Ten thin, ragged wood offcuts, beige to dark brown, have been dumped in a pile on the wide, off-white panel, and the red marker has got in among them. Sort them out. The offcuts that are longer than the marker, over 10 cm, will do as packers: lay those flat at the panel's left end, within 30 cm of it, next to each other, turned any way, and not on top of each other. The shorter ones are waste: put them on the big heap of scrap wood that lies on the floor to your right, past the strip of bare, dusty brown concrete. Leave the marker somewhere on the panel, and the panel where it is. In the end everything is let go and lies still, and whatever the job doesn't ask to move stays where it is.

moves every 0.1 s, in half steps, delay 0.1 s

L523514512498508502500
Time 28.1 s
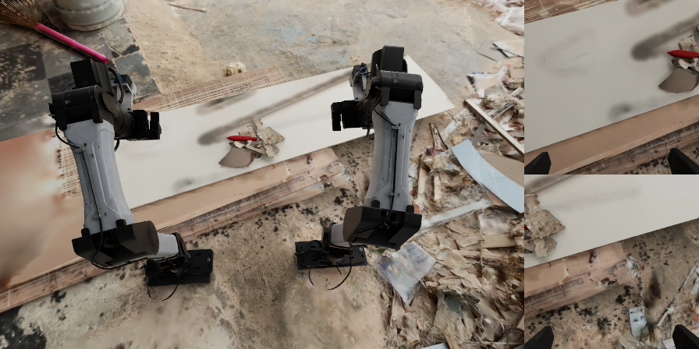C561 R556649366498590545600500504094 L419647360497589545600502502095

L546528526496516502500
L563540534494522501500
L565544540494522501500
L562546544496520504500
L562544544496518504500
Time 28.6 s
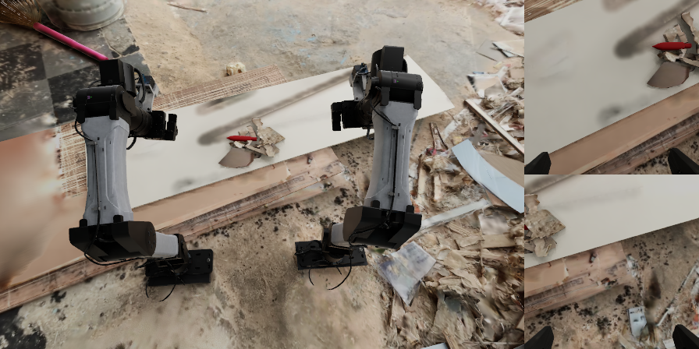C561 R556649366498590545600500504094 L429653365502591542599503489095

L562544544498518504500
L562544546498520502500
L560544543498520502500
L562544544498520502500
L566544544498522502500
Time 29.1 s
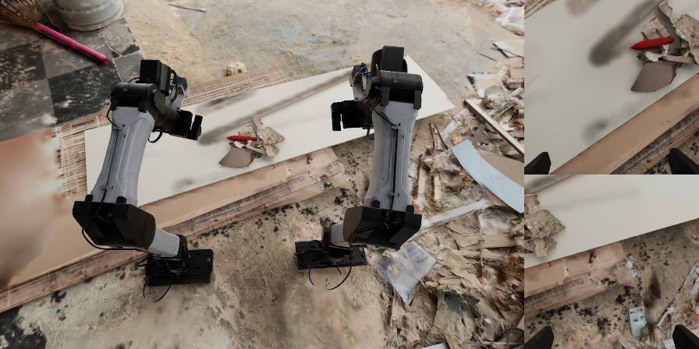C561 R556649366498590545600500504094 L442662372507592538596503473095

L567544542498522502500
L567546542498524502500
L567546542498524502500
L567546540498526502500
L569544542500526500500
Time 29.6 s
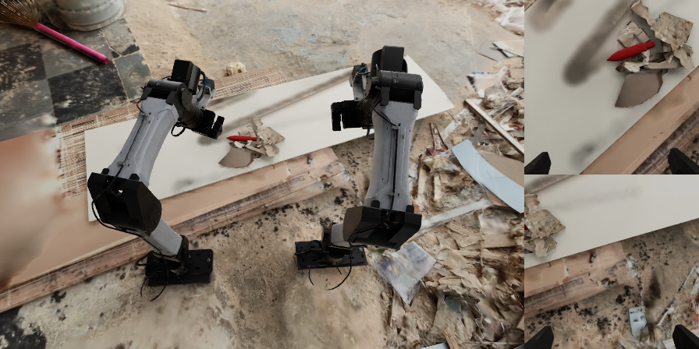C561 R556649366498590545600500504094 L456671380512593534591504459095

L573540543502528500500
L574534545502528498500
L578530545502530496500
L580530547505530494500
L579530543505530494500
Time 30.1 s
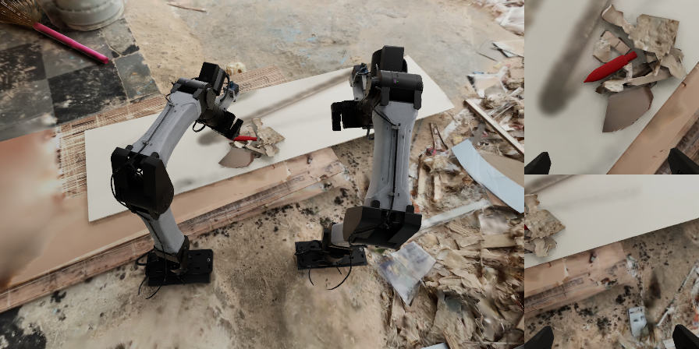C561 R556649366498590545600500504094 L469681388516594530583504445095

L581532541503530494500
L581532543503530494500
L581534543503530494500
L581536541503530494500
L581536537503532494500
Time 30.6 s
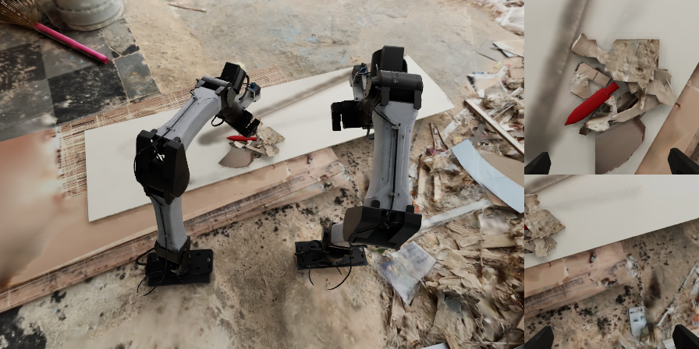C561 R556649366498590545600500504094 L482689397521594528573503432095

L577534535503530494500
L558522523503524494500
L549518518501520494500
L543514516501518494500
L545514518501518494500
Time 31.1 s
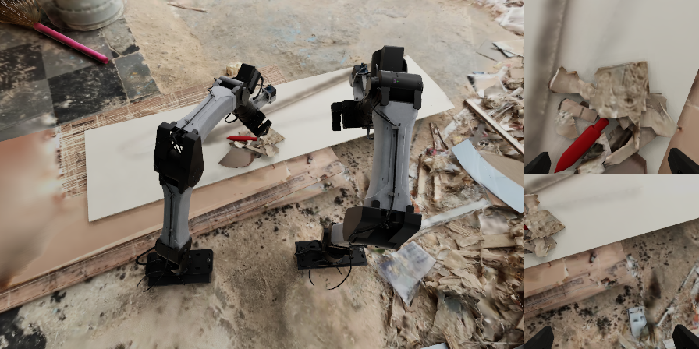C561 R556649366498590545600500504094 L493696403526593526563504423095

L541520512498516496500
L538518507498514498500
L532514503498514498500
L528512502498512496500
L526512502496512496500
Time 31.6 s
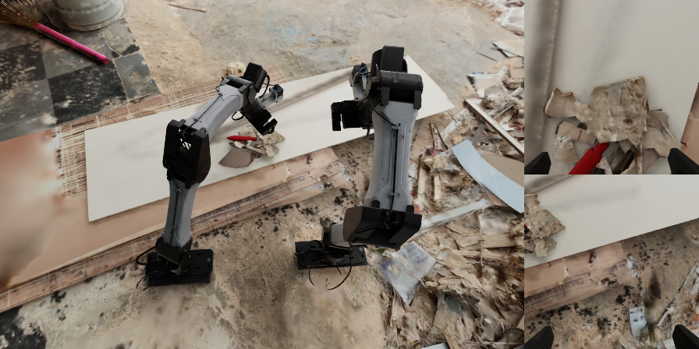C561 R556649366498590545600500504094 L498698406529592525558504419095

L526514502496510496500
L526514502496510498500
L520512496496510498500
L519508494496508498500
L513506491496506498500
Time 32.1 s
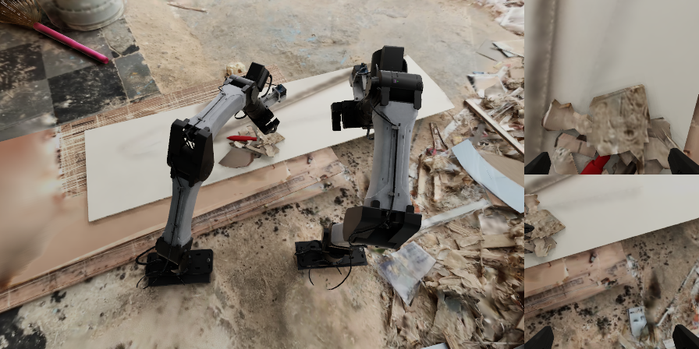C561 R556649366498590545600500504094 L501699408530592525556504417095

L513506491496506498500
L513506491496506498500
L513506491496506498500
L511506493496504500500
L507506495
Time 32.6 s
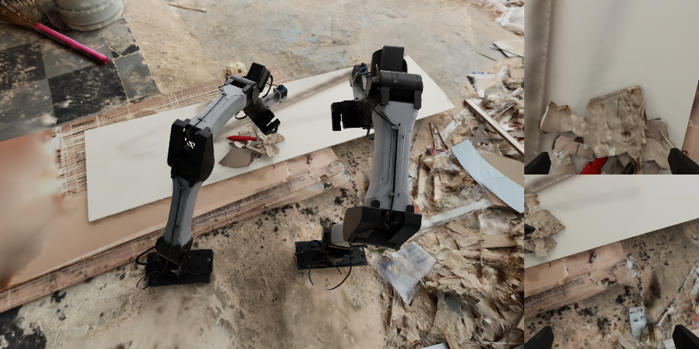C561 R556649366498590545600500504094 L502700408531592524554504416095

L502504496
L498502496
hold
hold
hold
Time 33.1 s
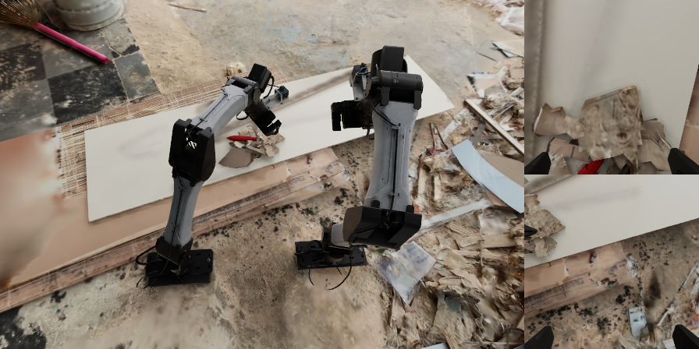C561 R556649366498590545600500504094 L502700407531592523554502416095

hold
L506528505498500500500
L513558507
L519578508496500502500
L518572506
L518564506
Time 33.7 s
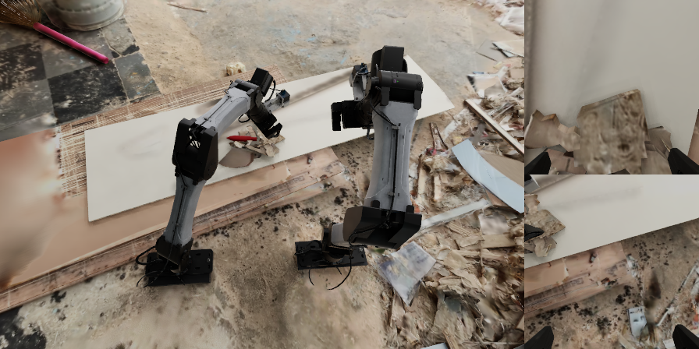C561 R556649366498590545600500504094 L504706408531593521553502415095

L513550509
L513544511
L509542509
L508538505
L504530502
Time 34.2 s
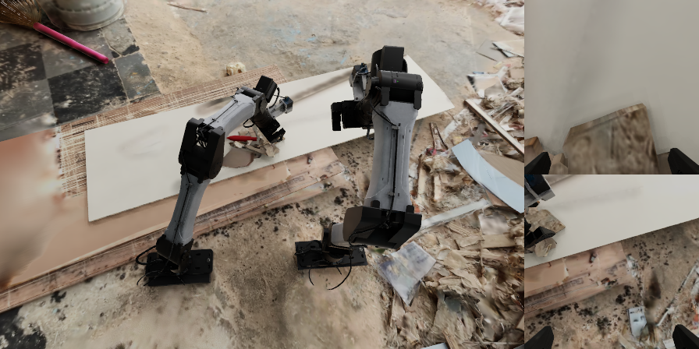C561 R556649366498590545600500504094 L507715409531593520552501415095

L502528502
L502528502
L504532502
L504534502
L504530502
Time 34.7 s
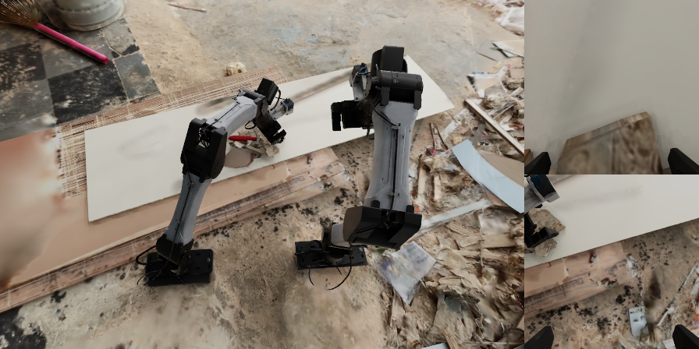C561 R556649366498590545600500504094 L508718410531593520552501415095

L502520502
L500512502
L498510502
L498510502
L498510502
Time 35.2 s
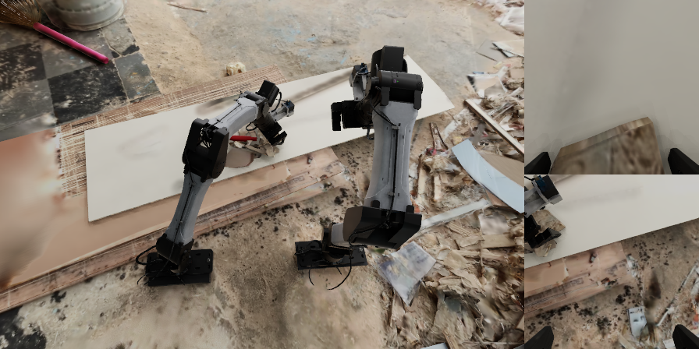C561 R556649366498590545600500504094 L509720410531593520552501415095

L496510500
L496510500
L496508498
L494506497
L494506497
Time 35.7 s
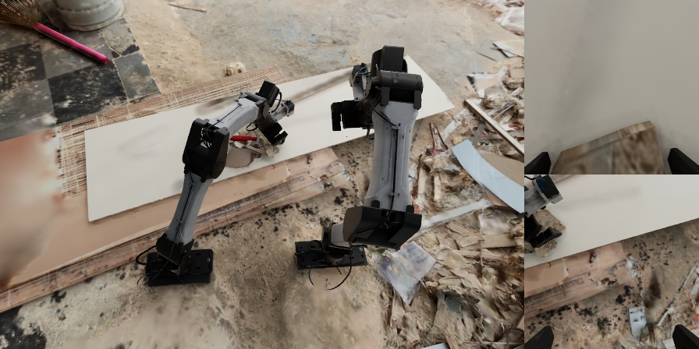C561 R556649366498590545600500504094 L509721410532592521553501415095

L494506497
L494506497
L494504495
L494504495
L494504495
L494504495
L494504495
L496504496
L496502496
hold
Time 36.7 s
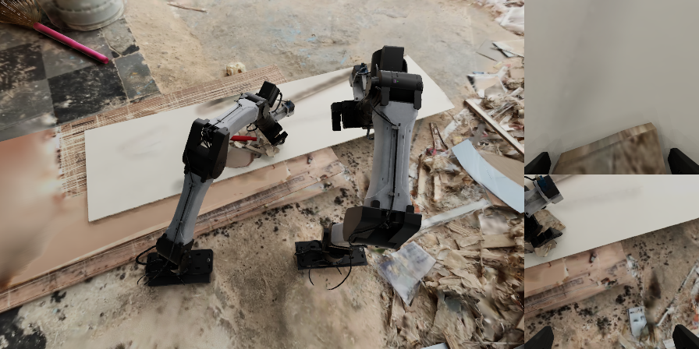C561 R556649366498590545600500504094 L509721410532592522553502415095

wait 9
L498502498498502500495
L498502498498502500495
L500502496498500500490
L504500496498500500490
L504500496496500500490
L502500498496500498490
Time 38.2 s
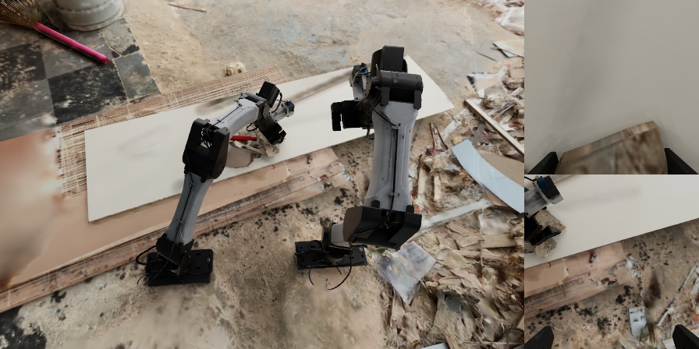C561 R556649366498590545600500504094 L509721410531593522553503415081

L502500500498500498490
L504500500498500498490
L506500501500500498495
L506500501500500498495
L498474498500500496495
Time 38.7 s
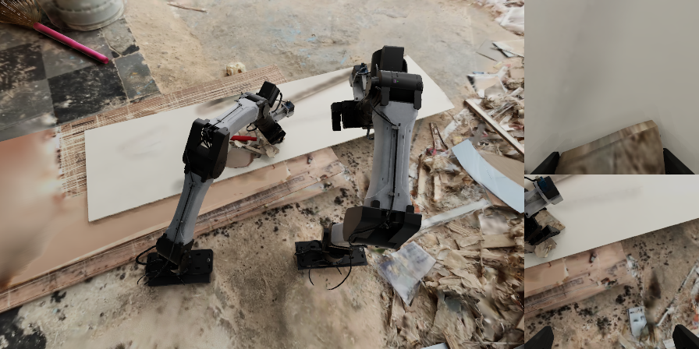C561 R556649366498590545600500504094 L508721410530593521553502415079

L493450493500500496505
L485410489
L478372482504500496500
L481376492508500495500
L489386511517500491500
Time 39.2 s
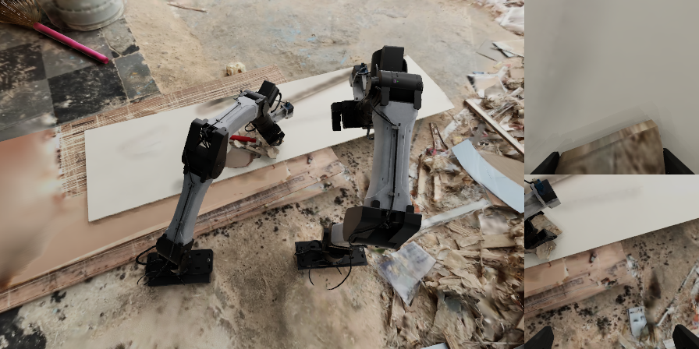C561 R556649366498590545600500504094 L506718405528595513552497415079

L500408526521500490500
L505426531523500490500
L507430535523500490500
L509428537525500490500
L509432535525500490500
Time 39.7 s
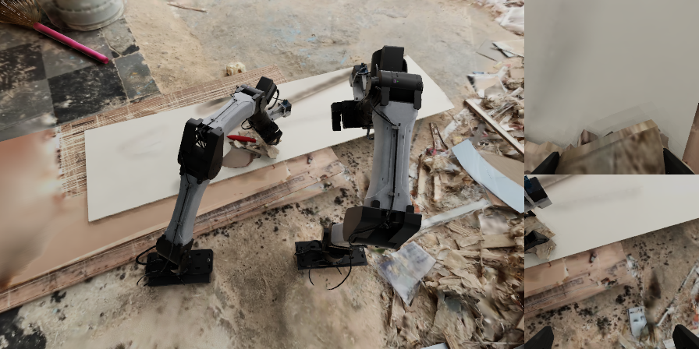C561 R556649366498590545600500504094 L504713403528595512553495415079

L509444531521500492500
L506466523514500495500
L503494512506502499500
L498512504
L496516500
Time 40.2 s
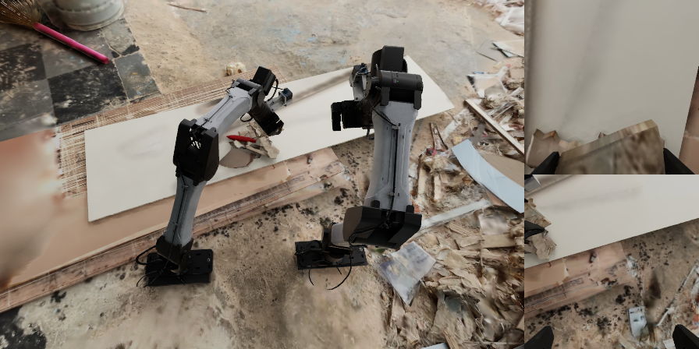C561 R556649366498590545600500504094 L506703407533592522553501415079

L496516498
L496516498
L498514498
L498514498
L498514498
L498514496
L498514498
L468514497498492504500
L438512497496484504500
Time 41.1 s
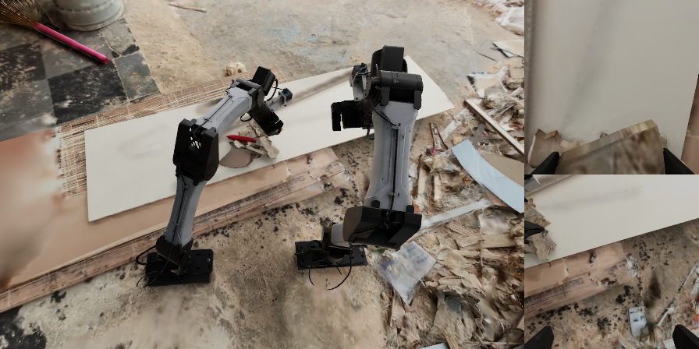C561 R556649366498590545600500504094 L506704407533592522552502415079

L412506494498478504500
L432476502504482500500
L439446511512482497500
L443440513514480495500
L428454502510478497500
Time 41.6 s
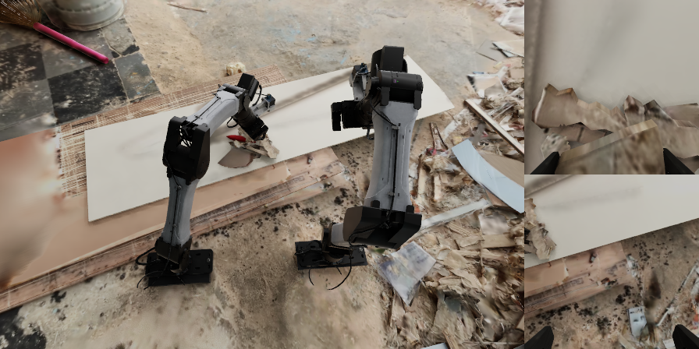C561 R556649366498590545600500504094 L491711406526595519561500420079

L442464501508482499500
R477514510496500500485 L437468505508480499500
R452530520492500499485 L438466503508480499500
R433542530490500501492 L426466497508478499500
R453536530492506501500 L438462503510482499500
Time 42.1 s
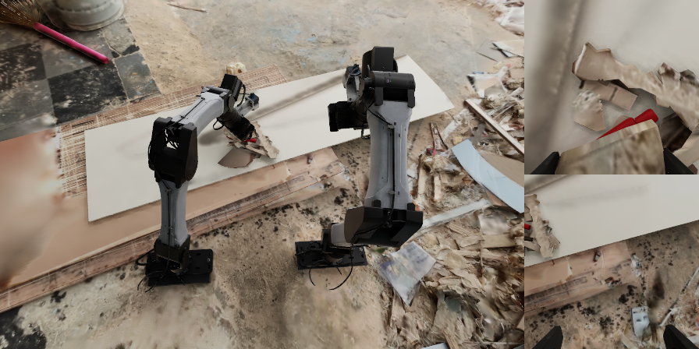C561 R550652367497591542600500507080 L477710406522595523570501429079

R459534533494510499500 L435464504510480499500
R453534534494510497500 L436466502510480499500
R439540537492508497500 L424470497508478499500
R453534532494508499500 L438468501508482499500
R457536532494510499500 L438468503510480499500
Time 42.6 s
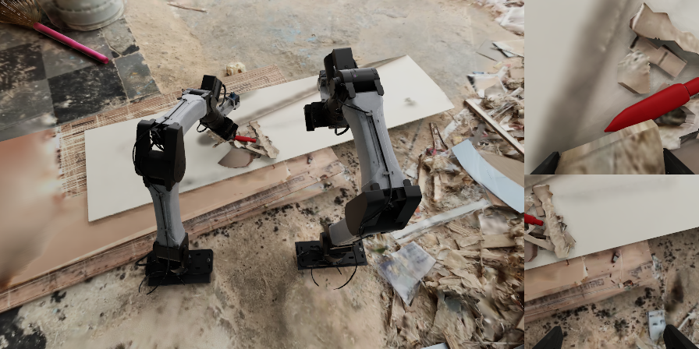C561 R538659372496594535600501509080 L461709405518595526579503438079

R453534534494510499500 L438468501510480499500
R438540539492508499500 L426470497510478499500
R451532534494506499500 L436470500510482499500
R451526536496508500500 L436468502512482499500
R448518538500508500500 L436470500512482499500
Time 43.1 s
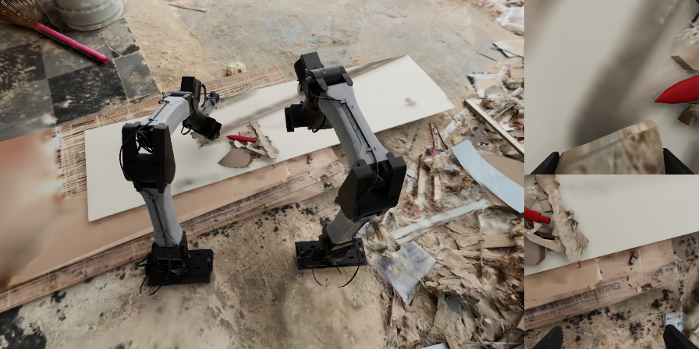C561 R527669377497596527600501508080 L447709405513595530586504449079

R434524542498506500500 L426470499510480499500
R447522535498506500500 L440470501510482499500
R449524536496506498500 L438470501512482501500
R447524535496506500500 L438472499512482501500
R434526540496506500500 L426472497512480499500
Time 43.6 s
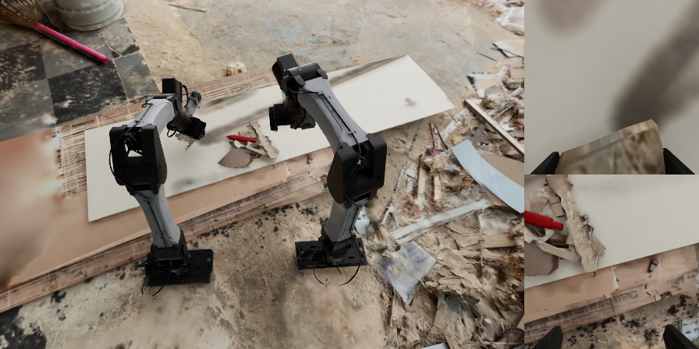C561 R516675382497597522600501507080 L433708405509594533591505460079

R449524530496506500500 L436470500512482499500
R447528529494506499500 L436472500512484499500
R443528531494506499500 L438470501512484499500
R431532536492504499500 L428470502512482499500
R446530521490502497500 L442472501512484499500
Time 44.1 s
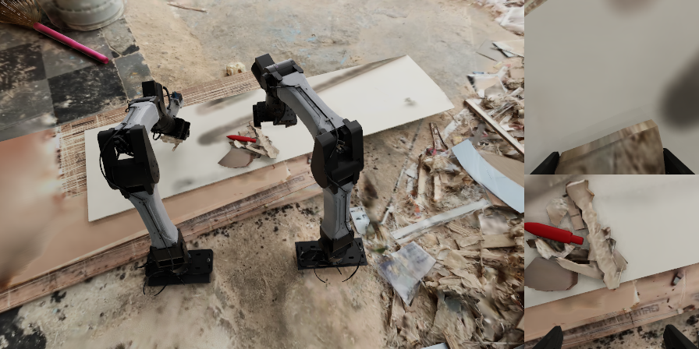C561 R504681389497598519600502506080 L418708404504593536596506472079

R450532516488504497500 L442472501512486499500
R446532515488504499500 L442472503512486499500
R434536522486504499500 L431474504514484499500
R447534513486502499500 L441474505512486499500
R449540508484502499500 L443476509514486497500
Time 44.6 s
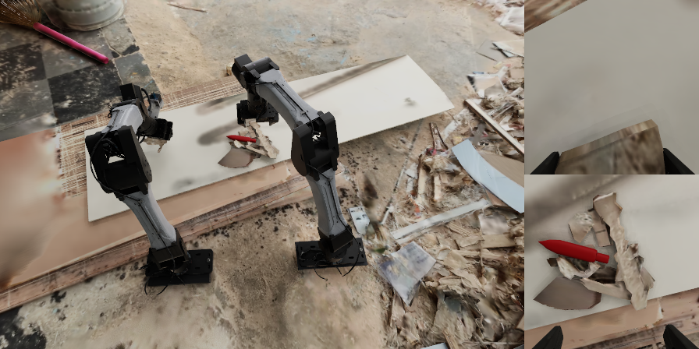C561 R491688396498599515600502506080 L403708403499592539599507485079

R449540506482502498500 L441476511514486497500
R436540514482502498500 L429478514514484497500
R449540504482502496500 L440480515514486497500
R479534482480502494500 L438484515514486497500
R509518465479502490500 L438486515512486495500
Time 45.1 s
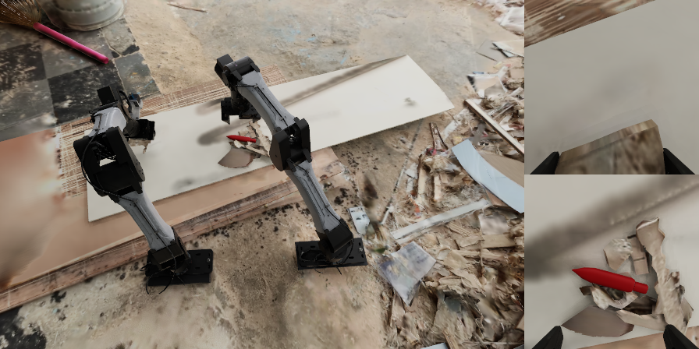C561 R478696403495599512600504506080 L388706402494590542600508497079

R510498477488504495500 L424486515514482495500
R505496486492502495500 L440484515514486497500
R505496490494502497500 L441486513514486495500
R505498490494502497500 L440488517514486495500
R505502490492500495500 L426490520516484495500
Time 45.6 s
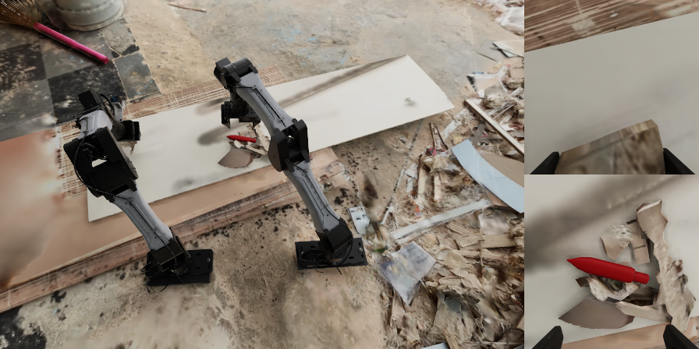C561 R479696401496600509600503504080 L375707402490589545599507508079

R507506489492500495500 L440490515514486495500
R507506489492500495500 L441498513514484495500
R507506489492500495500 L440504517516484495500
R507506489492500495500 L428510520518482496500
R507506489492500495500 L444504517516486497500
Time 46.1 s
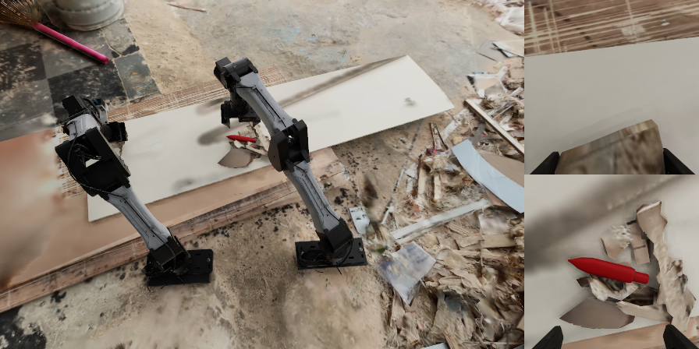C561 R479696401496600509600503504080 L361710402487587547598505519079

R507504489492500495500 L452514516516488497500
R507502489492500495500 L462524521516492499500
R507500489492500495500 L470530523514494499500
R507500489494500495500 L476534518510496499500
R507500489494500495500 L487516515510498499517
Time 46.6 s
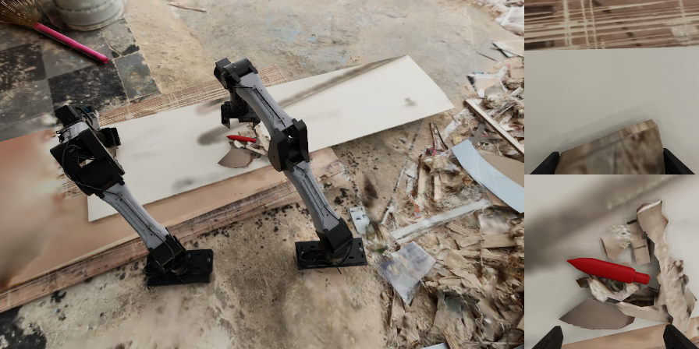C561 R479696401496600508600503504080 L352718401484586549596503527079

R507500489494500495500 L493500515510500499517
R507500489494500495500 L499500512508500497511
R507500489494500495500 L501500508506500497500
R507500489492500495500 L503500508
R507500489492500495500 L503500508
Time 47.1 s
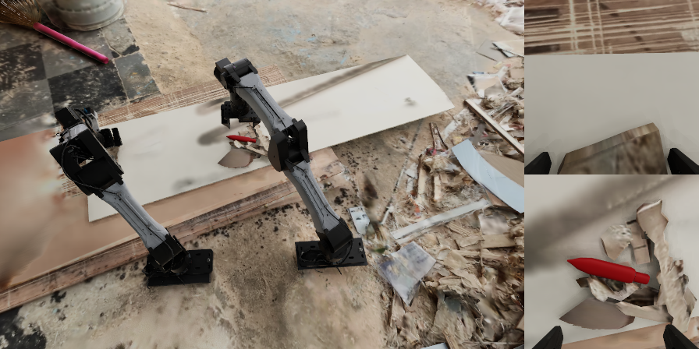C561 R479696401496600508600503504080 L350719403483584551596503527094

R507500489492500495500 L509478489496500496500
R507500489492498495500 L513454471486498495500
R507500489492500495500 L521428464478498496500
R507500489492500495500 L528402460474498498500
R507500489492500495500 L527392466476498502500
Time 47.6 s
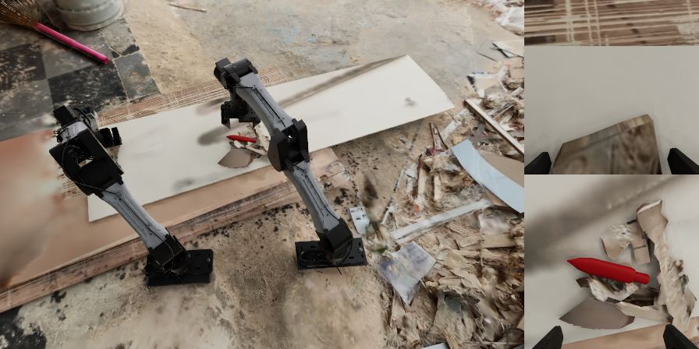C561 R479696401496600508600503504080 L351718401486587548596500527094

R507500489492500495500 L536384481476500502500
R507500489492500495500 L543394492474500502500
R507500489492500495500 L553410497474500500500
R507500489492500495500 L547448488476500498500
R507500489494500495500 L542482480472498494500
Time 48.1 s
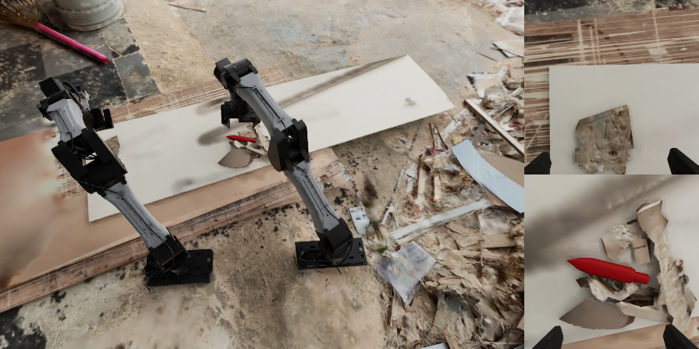C561 R479696401496600508600503504080 L355695403483590541596505528094

R507500489492500495500 L534500479471496491500
R507500489492500495500 L529494489474496496500
R507500489492498495500 L529486491478498498500
R507500489492500495500 L531484491480500498500
R507500489492500495500 L527484490482500498500
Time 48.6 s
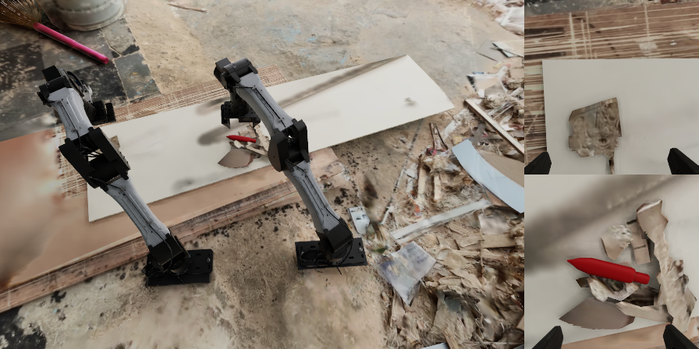C561 R479696401496600508600503504080 L358692403485594532596505528094

R507500489492500495500 L523490488482498498500
R507500489492500495500 L525492486482498498500
R507500489492500495500 L525492486484498499500
R507500489492500495500 L523494484486500499500
R507500489492500495500 L520496484488500499500
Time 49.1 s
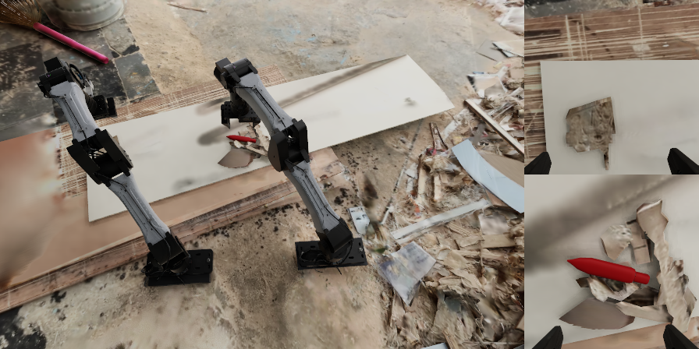C561 R479696401496600508600503504080 L360689405486595528596506528094

R507500489492500495500 L516500483488500499500
R507500489492500495500 L513500487490500501500
R507500489492500495500 L511500489492500501500
R507500489492500495500 L511500489492500501500
R507500489492500495500 L511500491494502501500
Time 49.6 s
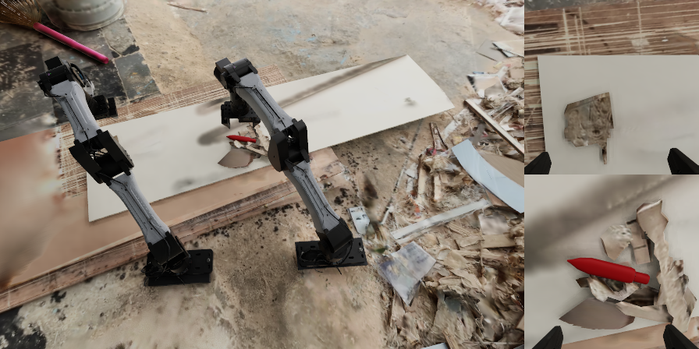C561 R479696401496600508600503504080 L361689404487596526596506529094

R507500489492500495500 L509498493
R507500489492500495500 L505496494
R507500489492500495500 L500488498
R507500491494500495500 L498482500
R507500491494500495500 L498482500
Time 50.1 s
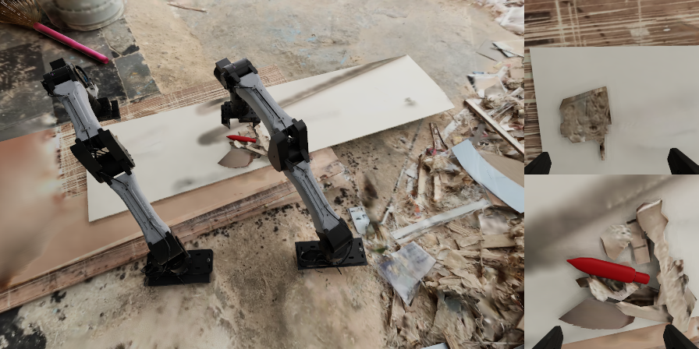C561 R479697401497600508600503504080 L362691403487597522596506528094

R507500491494500495500 L498482500
R503506494496484498460 L498482502
R496512498496468498460 L498486502
R492518501498454498472 L498492502
R488524505500446498492 L498496500
R488526505500442498500 L498496500
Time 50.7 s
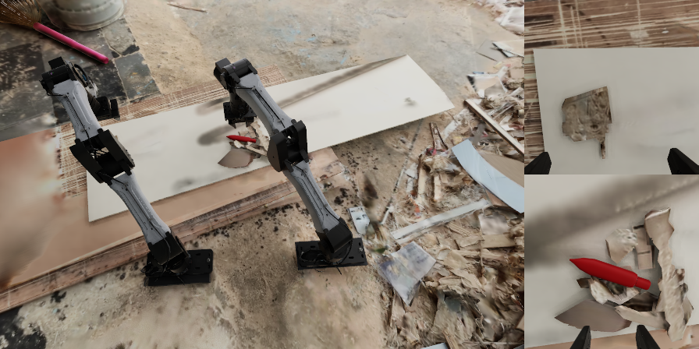C561 R478697402495600509599503516035 L362690403487596523596507528094

R486524505500440498500 L500496502
R483522509504438500500
R481520512506438503500 L500506502
R479522514506438503500 L498506502
R476522518508438505500 L498506500
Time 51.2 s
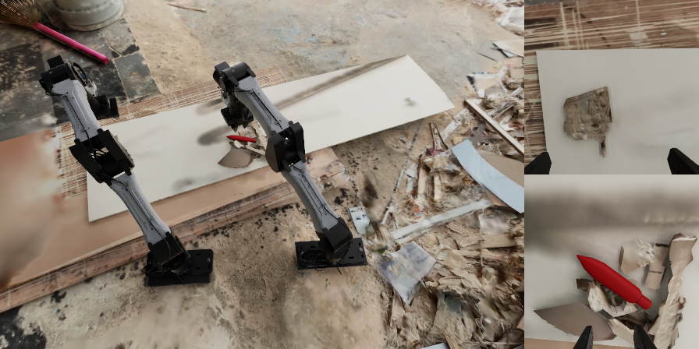C561 R477702402494600507588502548033 L362688403486596524596507528094

R472522524510438505500 L500506502
R469522527511436507500 L500506502
R467522531513436509500 L500506502
R463522535515438511500 L498506500
R462522539517438512500 L498506500
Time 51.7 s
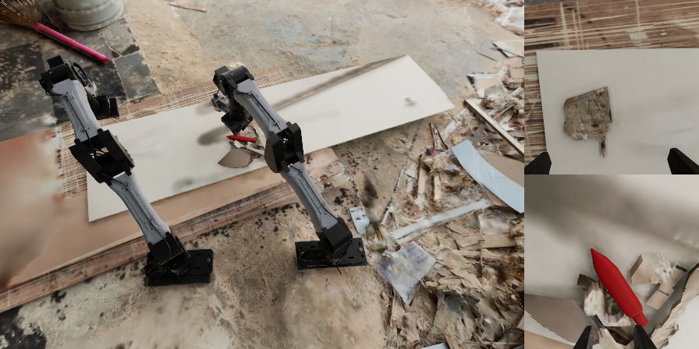C561 R476706401493600503566502575033 L362688403486596524596507528094

R460522543519438514500 L500506500
R458524546521438514500 L502506500
R456524548521438516500 L502506498
R455528550521448516500 L500504498
R453528552521460518500 L500504498
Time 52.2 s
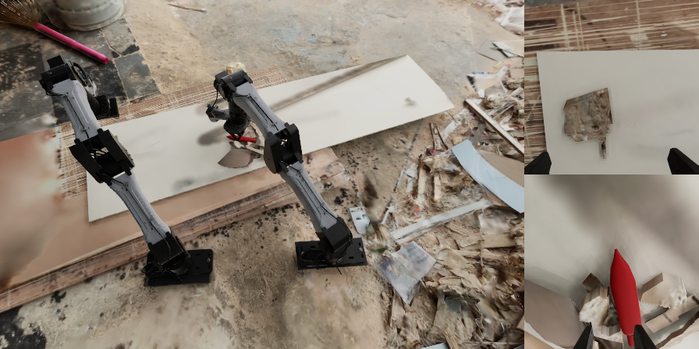C561 R476711400494600498537504593033 L362689403486596524596507528094

R453528556521470518500
R453522558520478520500
R451518560522486520500
R450516562522490520500
R450516564524494520500
